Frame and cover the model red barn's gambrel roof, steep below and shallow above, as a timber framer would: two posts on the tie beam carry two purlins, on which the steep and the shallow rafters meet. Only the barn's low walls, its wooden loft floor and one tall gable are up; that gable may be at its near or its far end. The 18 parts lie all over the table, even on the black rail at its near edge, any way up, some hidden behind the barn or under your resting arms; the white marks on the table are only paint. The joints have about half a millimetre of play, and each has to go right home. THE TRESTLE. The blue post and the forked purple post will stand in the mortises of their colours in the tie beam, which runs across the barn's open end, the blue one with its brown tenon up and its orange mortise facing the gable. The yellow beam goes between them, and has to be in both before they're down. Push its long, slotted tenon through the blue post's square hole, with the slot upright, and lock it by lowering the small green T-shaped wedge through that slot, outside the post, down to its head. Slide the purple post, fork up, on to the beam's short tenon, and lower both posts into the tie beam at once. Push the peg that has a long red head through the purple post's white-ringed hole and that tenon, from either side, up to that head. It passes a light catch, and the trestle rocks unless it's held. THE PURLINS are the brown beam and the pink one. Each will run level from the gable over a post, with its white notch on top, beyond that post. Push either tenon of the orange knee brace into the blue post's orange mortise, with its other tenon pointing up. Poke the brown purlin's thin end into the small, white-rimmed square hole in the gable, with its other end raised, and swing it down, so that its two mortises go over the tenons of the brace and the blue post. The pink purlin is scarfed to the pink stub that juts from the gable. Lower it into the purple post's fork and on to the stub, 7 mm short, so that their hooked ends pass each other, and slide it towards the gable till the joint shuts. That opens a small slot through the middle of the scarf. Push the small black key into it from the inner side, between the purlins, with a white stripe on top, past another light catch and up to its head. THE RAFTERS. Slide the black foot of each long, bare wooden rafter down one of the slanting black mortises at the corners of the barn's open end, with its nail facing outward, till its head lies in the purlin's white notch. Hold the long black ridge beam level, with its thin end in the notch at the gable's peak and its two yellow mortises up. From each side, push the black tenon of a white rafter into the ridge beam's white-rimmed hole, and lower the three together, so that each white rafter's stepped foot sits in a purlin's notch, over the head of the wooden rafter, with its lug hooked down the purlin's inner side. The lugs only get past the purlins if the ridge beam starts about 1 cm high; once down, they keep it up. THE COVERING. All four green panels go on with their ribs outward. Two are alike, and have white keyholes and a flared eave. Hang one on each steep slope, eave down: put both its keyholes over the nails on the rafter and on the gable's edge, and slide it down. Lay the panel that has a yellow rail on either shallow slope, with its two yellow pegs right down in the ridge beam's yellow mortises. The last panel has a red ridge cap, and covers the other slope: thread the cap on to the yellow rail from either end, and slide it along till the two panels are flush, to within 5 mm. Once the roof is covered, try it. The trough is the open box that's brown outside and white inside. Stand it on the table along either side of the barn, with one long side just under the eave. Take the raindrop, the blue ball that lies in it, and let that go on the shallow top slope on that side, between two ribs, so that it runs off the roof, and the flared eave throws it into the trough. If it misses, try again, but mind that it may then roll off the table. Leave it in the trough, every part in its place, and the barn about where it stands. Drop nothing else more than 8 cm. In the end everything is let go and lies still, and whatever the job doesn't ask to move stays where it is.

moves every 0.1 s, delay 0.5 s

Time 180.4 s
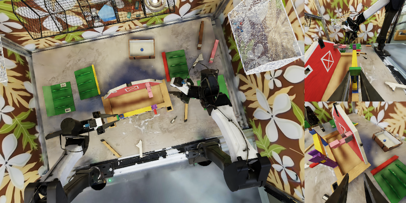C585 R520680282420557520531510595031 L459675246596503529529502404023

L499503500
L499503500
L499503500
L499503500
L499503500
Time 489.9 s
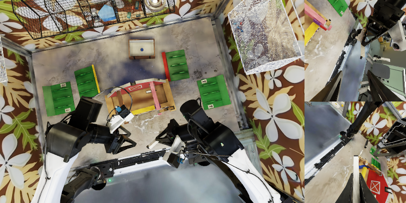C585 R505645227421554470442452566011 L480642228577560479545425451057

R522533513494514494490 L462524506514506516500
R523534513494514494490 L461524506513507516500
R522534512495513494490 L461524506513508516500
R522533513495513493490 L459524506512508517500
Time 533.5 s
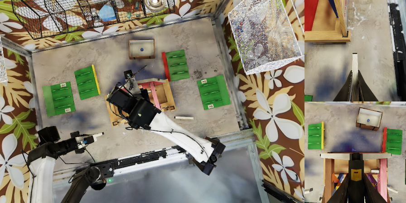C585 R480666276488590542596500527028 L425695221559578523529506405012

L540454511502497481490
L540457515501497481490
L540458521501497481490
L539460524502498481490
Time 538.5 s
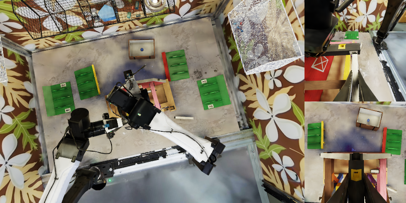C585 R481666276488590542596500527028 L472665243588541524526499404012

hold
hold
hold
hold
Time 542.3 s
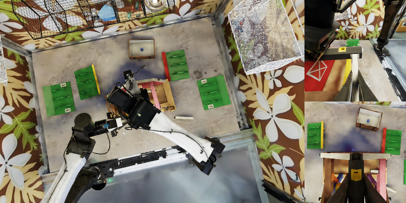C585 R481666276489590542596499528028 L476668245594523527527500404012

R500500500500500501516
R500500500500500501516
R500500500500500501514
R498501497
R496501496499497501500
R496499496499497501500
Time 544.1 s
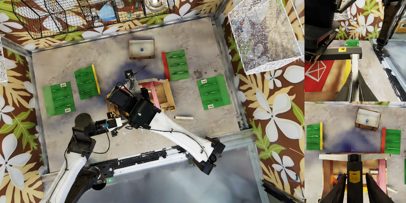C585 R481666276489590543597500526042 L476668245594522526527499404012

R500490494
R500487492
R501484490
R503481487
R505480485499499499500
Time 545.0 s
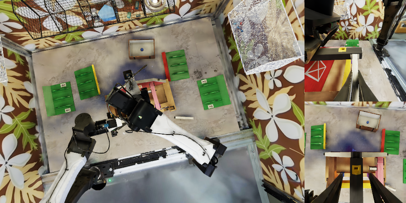C585 R480661275487589543596501527058 L476668245594522526527499404012

R517488477501481500500
R513499480500484498500
R515496479501482500500
R518496479502479502500
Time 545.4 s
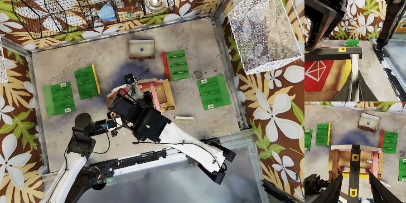C585 R484653269482588543594502534058 L476668245594522526527499404012

R525502476502475502500
R528502477503474503500
R528509482504474504500 L500498501
R526517484503474503500 L500498501501499500490
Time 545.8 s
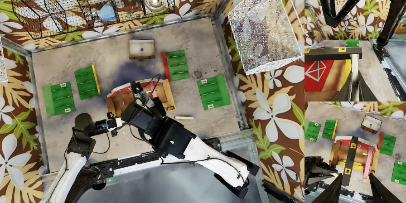C585 R492646262474587542588503548058 L476668245594522526527499404012

R515519490502478502500 L499498501
R512522493502479502484
R512526494502479503484
R518530494502480503492
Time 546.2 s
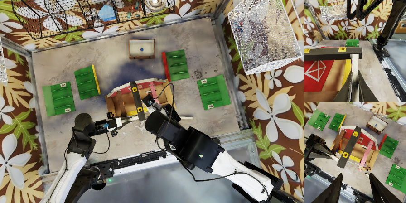C585 R503645253463585537575504566058 L476668245594522526527499404012

R519530493502480503500
R517530494503479504500
R516533495502479504500
R517536495501479504500
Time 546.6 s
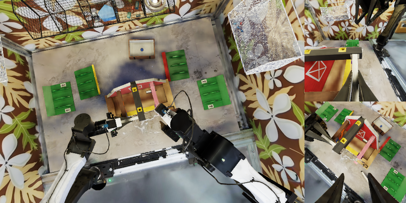C585 R513650250455583532561503579047 L476668245594522526527500404012

R516536495502479504500
R516535494502479505500
R516535494502479505500
R516535494501479505500
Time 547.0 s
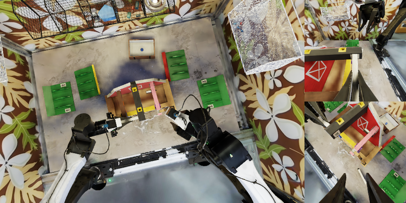C585 R523660248450582527550502587043 L476668245594522526527500404012

R516537493501480505500
R516539492500480506500
R517540490499481506500
R517539490499481506500
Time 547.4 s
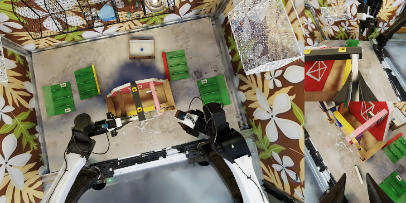C585 R532671248446581521538501592043 L476668245594522526527500404012

R515535490499482506500
R511529490500484507500
R508523490500486507500
R505519491500489507500
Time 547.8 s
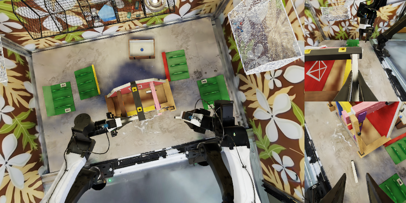C585 R541682249443580517526498597043 L476668245594522527527500404012

R502516491498491506500
R499512491497494506500
R495511490496496506500
R492511490495498506500
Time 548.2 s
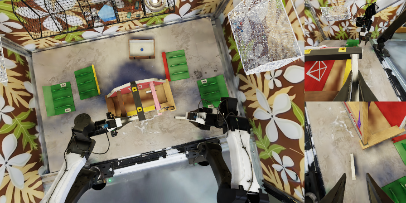C585 R548693249441580509513499599043 L476668245594522527527500404012

R490512490494499506500
R490512490494500506500
R489511490493500506500
R488510490493500506500
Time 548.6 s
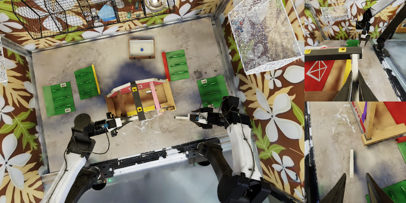C585 R551698250440580507504495600043 L476668245594522527527500404012

R489507491493500506500
R491505490492501507500
R491504489491502507500
R491503488491502507500
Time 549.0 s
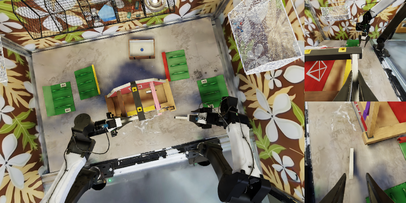C585 R551701249440580507503493600043 L476668245594522527527500404012

R492503489492502506500
R492503488492502506500
R493502489492502505500
R495500492494501504500
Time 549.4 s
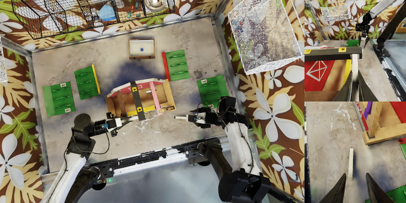C585 R550702250440580507501492600043 L476668245594522527527500404012

R497499495496501503500
R498500497
hold
hold
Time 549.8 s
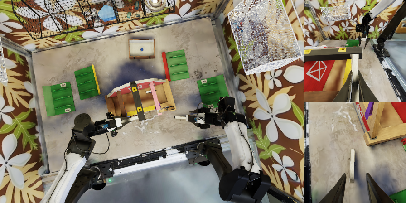C585 R549703249438578505502495600043 L476668245594522527527500404012

hold
R497508499
R493515499
R490520501
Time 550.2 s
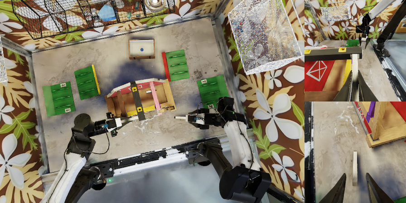C585 R548703247435576502503499600043 L476668245594522527527500404012

R491519506
R493516510504501499500
R494512511505501499500
R495509511505501499500
R495507511505501499500
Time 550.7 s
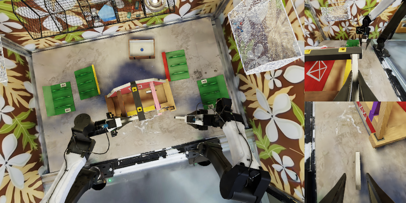C585 R547705245435576500503503600043 L476668245594522527527500404012

R495507510505500499500
R494507509504500499500
R495507509504500499500
R497505509504500500500
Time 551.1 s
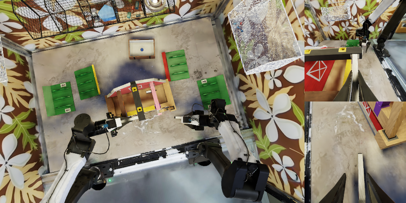C585 R544711244435576499503504600043 L476668245594522527527500404012

R499503509504501500500
R499501508504500500500
R499500507504500500500
R499500506503500500500
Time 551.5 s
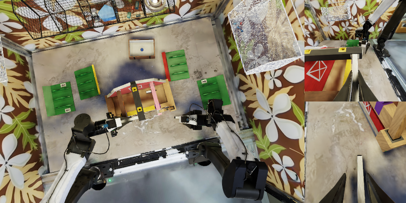C585 R542713245436576499503503600043 L476668245594522527527500404012

R500499506503499500500
R500499505
R500499503
R500499503
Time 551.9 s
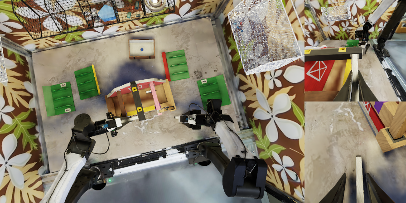C585 R542714245436576500504503600043 L476668245594522527527500404012

R500499503
R500499502
R500499502
R500499502
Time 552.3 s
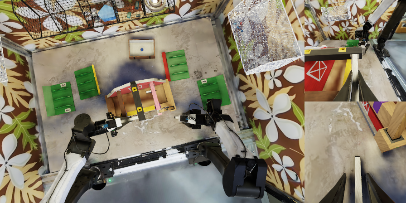C585 R542714246435576501504502600043 L476668245594522527527500404012

R500499502
R500499502
hold
hold
hold
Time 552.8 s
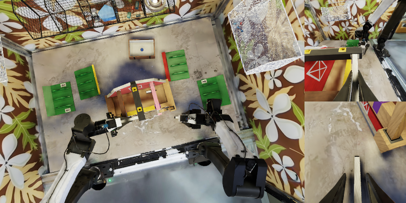C585 R542714246435576501503501600043 L476668245594522527527500404012

hold
R500500500500501500460
R500500500500501500460
R500500500500501500480
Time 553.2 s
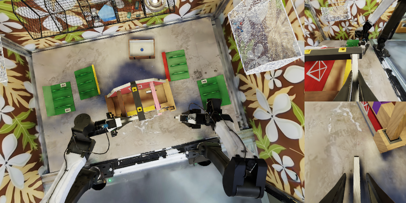C585 R542714247435576502503500600043 L476668245594522527527500404012

R500500499500500500490
R500500499500500500490
R500500499500500500490
hold
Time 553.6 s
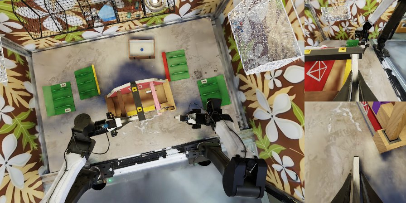C585 R542714247435576502503500600015 L476668245594522527527500404012

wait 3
R500496499
R500492499
R500487499
R500484499
R500480500
R500477498
R499473494498499502490
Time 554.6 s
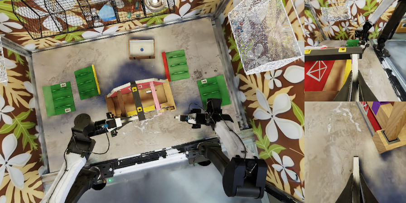C585 R542713247435576502503499600011 L476668245594522527527500404012

R498469491497498503490
R497464488496497505490
R496460486496496506490
R495454485496495508490
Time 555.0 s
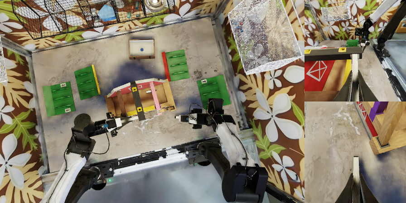C585 R542709247435576503503498600011 L476668245594522527527500404012

R493450483495495509490
R488442483495493511490
R482436483494492513490
R472435489493490515490
